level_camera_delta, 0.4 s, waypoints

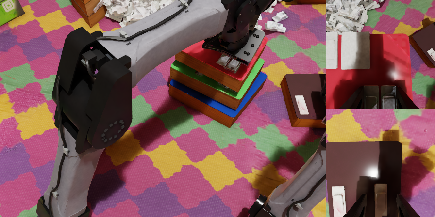R 424 638 447, 0 92 38, 100 1 -2, 45. L 163 518 485, 27 87 42, 84 1 -54, 46. Camera 710, 0 84 54, 100 0 0

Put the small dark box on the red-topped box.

R500500500500500500501 L499499498500501500455
